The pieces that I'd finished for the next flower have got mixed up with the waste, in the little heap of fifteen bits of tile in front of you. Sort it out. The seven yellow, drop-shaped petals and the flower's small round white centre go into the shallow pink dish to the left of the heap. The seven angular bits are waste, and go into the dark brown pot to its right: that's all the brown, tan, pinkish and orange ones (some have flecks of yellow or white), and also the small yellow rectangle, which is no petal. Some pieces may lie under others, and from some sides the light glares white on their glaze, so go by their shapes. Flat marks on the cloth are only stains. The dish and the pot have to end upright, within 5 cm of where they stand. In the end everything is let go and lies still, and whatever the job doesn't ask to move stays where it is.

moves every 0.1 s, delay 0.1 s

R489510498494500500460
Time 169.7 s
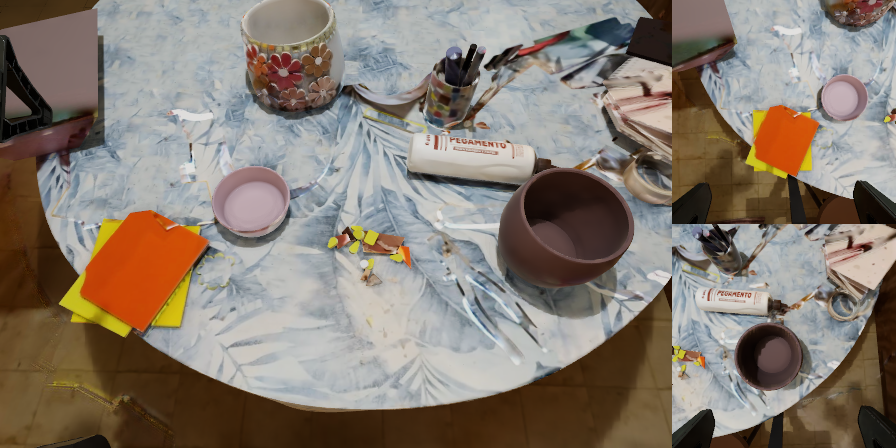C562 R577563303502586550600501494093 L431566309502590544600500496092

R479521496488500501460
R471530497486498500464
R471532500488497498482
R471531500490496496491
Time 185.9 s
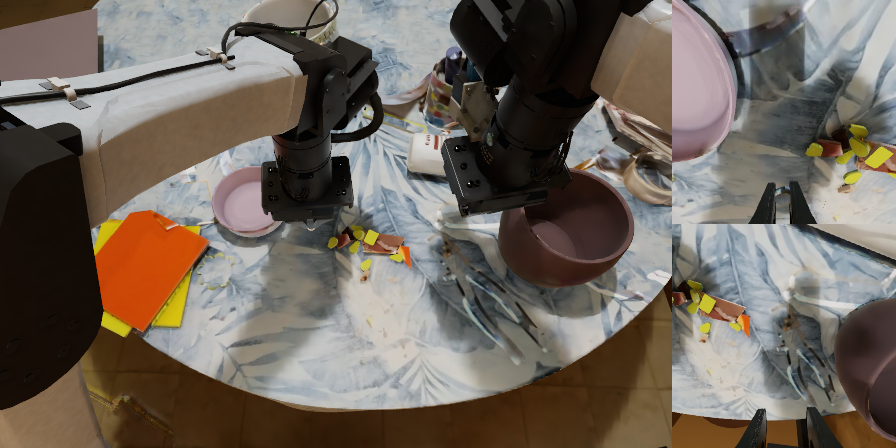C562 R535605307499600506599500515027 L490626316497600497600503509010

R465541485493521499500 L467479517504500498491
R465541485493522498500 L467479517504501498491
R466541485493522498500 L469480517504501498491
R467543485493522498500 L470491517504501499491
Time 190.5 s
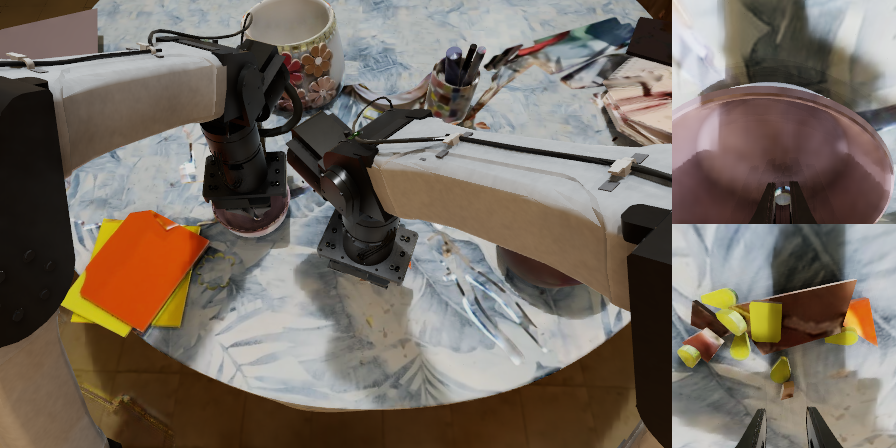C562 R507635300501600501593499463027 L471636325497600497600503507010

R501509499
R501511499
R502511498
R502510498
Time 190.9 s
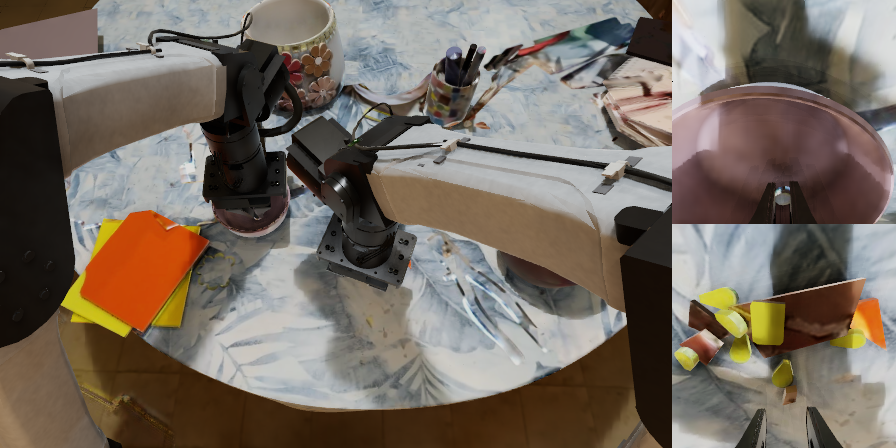C562 R506636300500600501593500463027 L471635325497600497600503507010

R502510498
R502509498
R502509498
R502509498498501498500
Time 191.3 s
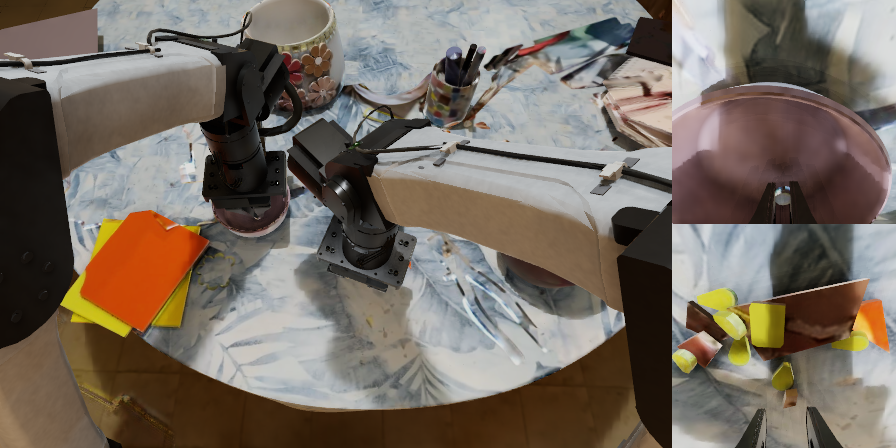C562 R506637300500600502593501463027 L471635325498600497600503507010

R502508498
R502508498498501498500
R502507498
R501504499
hold
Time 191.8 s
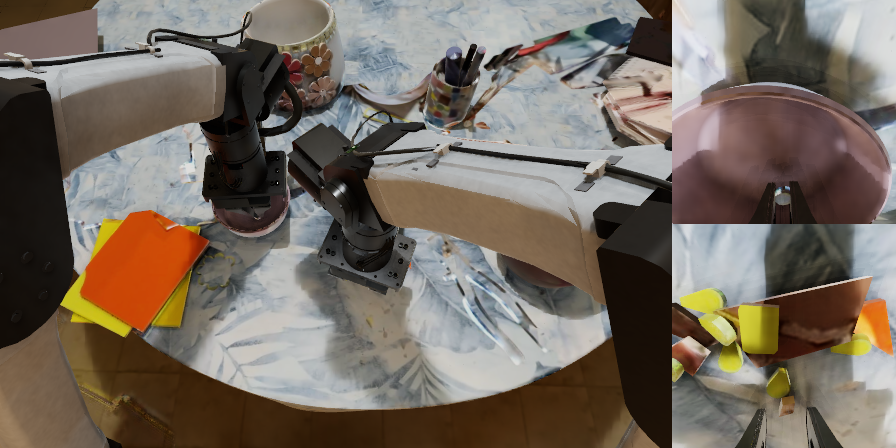C562 R507639299501600500593499462027 L471635325498600497600503507010

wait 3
R500501501 L501496501501500500491
R500503501 L501493503502500500491
R500503501500500500473 L501494503502500500519
R500502500500500500473 L500496502501500500519
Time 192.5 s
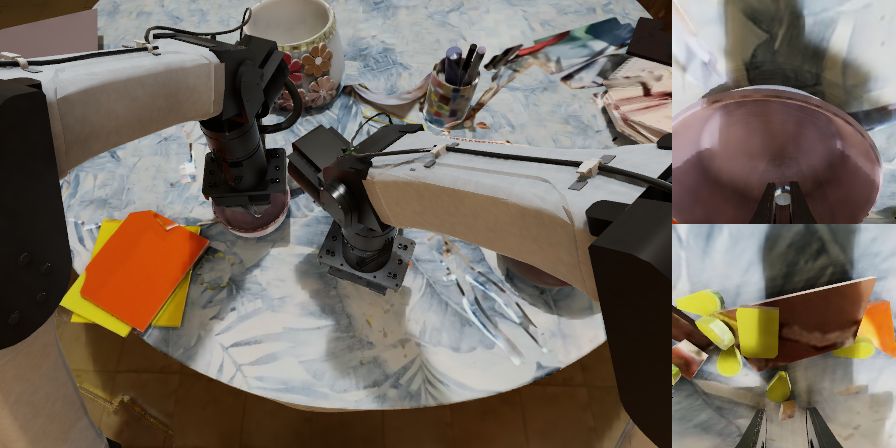C562 R507639300501600500592499462018 L472634326498600499600502507012

R501501499499500500493 L499500500500499500514
R501501499499500500494
R501501499499500500494
R501501499499500500494 L500501498
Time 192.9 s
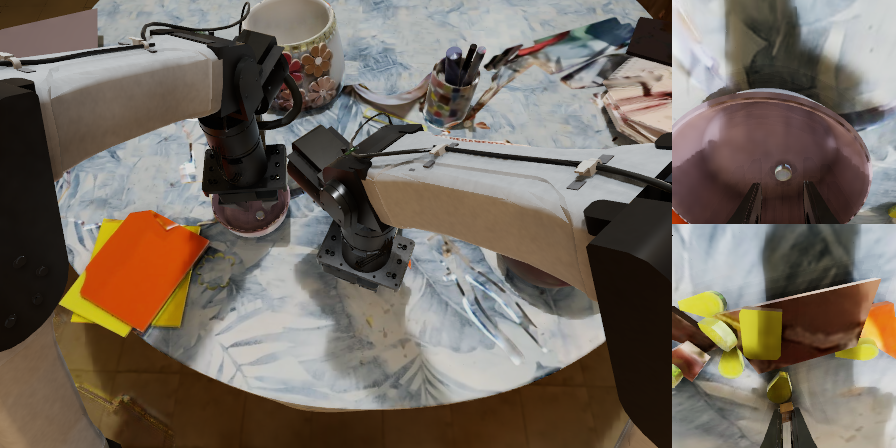C562 R507639300501600500592499462007 L472633326499600499600502507028

R498494502501500501494 L501487501502500500500
R496487505503500503494 L502474505504500499500
R495478506504500503494 L503466505505501498500
R494469507504500504494 L505465504504502499500
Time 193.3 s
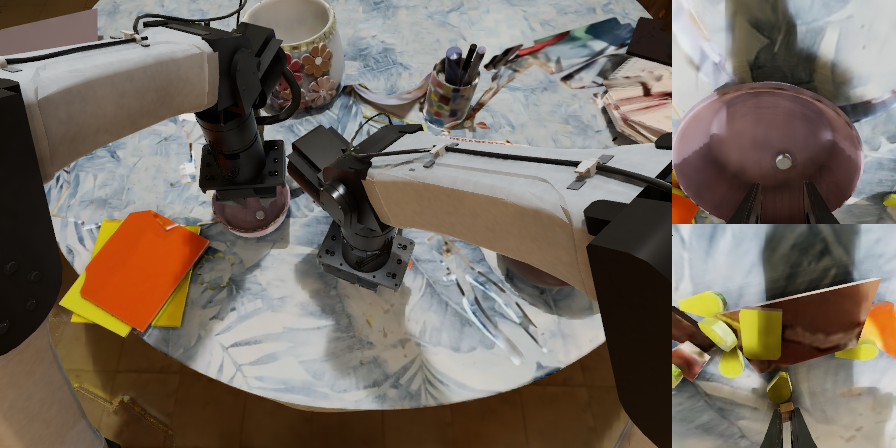C562 R507639300501600500592499462007 L472629327499600501600501507028

R501457511505501504494 L510474497502504500500
R507447517507502506494 L516483494501505500500
R506450518508502506494 L516490493500505500500
R515454519507501506494 L516495492500504500500
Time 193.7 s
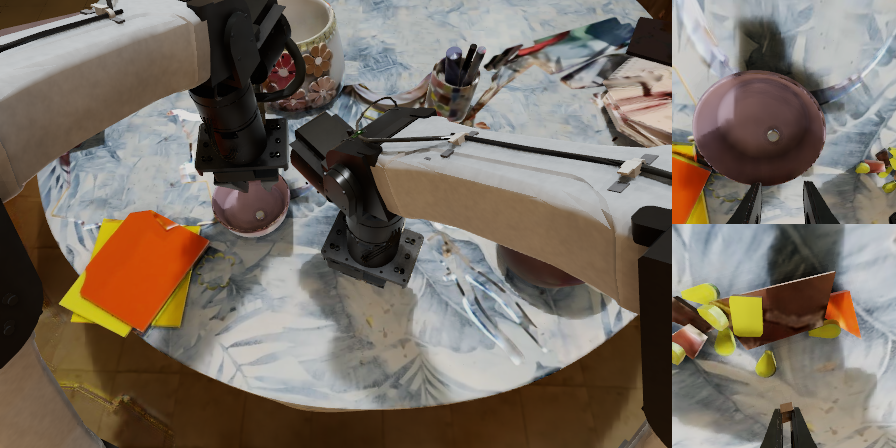C562 R509632299502600499592498460007 L475620326500600503600500504028

R523458516506499504494 L516497492
R530457515506498504494 L519498490500503500500
R519463514507497505494 L514499492
R520463514507497504494 L513501493
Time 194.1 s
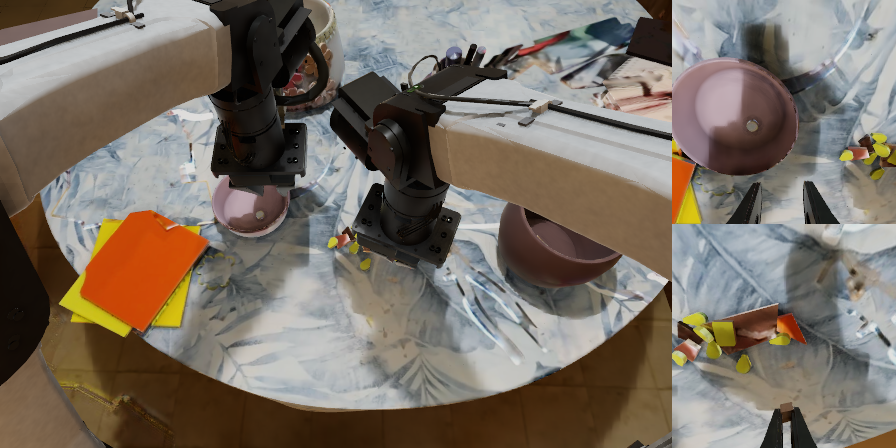C562 R518624302501600500590499457007 L480619323500600503600500499028

R525464512505497503494 L514502493499501500500
R532460514506497503494 L518503491
R522464514508497504494 L515503493
R522463513508496504494 L514507492498501501500
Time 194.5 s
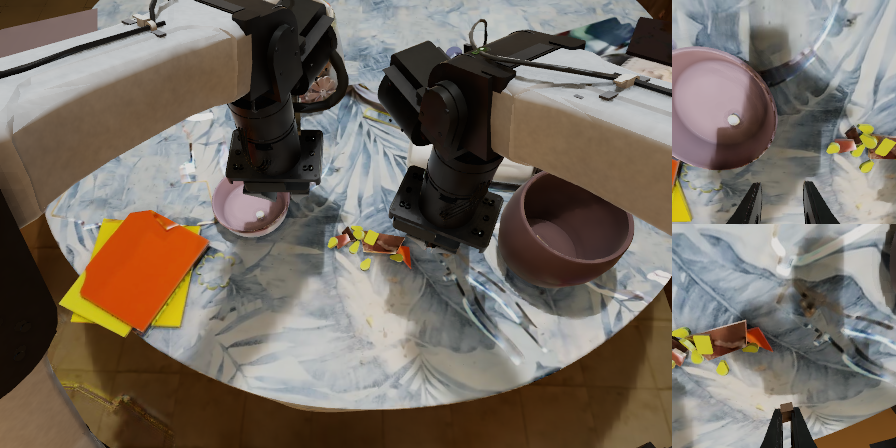C562 R527618303501600499590498457007 L485619321500600503600500496028

R526462512506496503494 L515510491497501502500
R533459513506497502494 L518514489496502502500
R522464513508496503494 L514514492496501502500
R523466512508496503494 L513515492496500502500
